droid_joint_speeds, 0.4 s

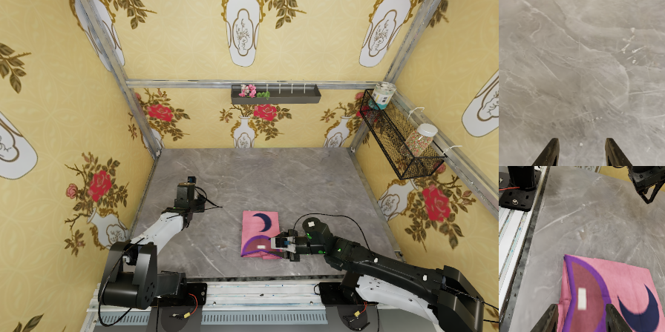R joints 51 54 21 0 -25 -33, 132 -34 124, 15 86 -48, 97 -3 25, 40. L joints -7 76 36 -6 -4 -5, 350 284 84, 69 1 -72, 1 -100 -1, 39. Camera -122 50 877, 64 0 -77, -1 -100 0

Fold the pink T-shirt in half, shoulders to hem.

[-0.68, -0.06, 0.21, -0.62, -0.54, -0.44, 0.56, 0.00, 0.00, 0.00, 0.00, 0.00, 0.00, 0.56]
